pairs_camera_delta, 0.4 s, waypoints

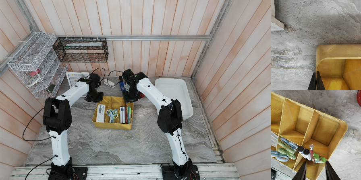R -46 75 883, -28 54 79, 93 -6 37, 34. L -264 81 977, 3 48 88, 100 5 -6, 3. Camera 878, 0 -64 -77

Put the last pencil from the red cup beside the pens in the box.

R: position x=-1 y=+20 z=-69 rotation rx=+8.5 ry=+9.5 rz=+0.5 grip=+26 | L: position x=-1 y=+7 z=-1 rotation rx=-1.2 ry=-0.3 rz=+1.0 grip=-3
